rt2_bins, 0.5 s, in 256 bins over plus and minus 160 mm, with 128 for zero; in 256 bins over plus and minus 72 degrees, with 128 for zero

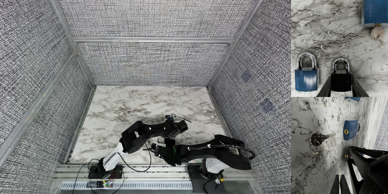R 186 -92 39, 76 -1 -64, 64 1 76, 1. L 254 -89 21, 39 5 -92, 0 -100 -6, 32. Camera -119 68 887, 64 -1 -77, 0 -100 1

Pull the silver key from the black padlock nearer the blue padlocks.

0 128 128 125 128 128 128 255 128 128 125 128 128 128 255
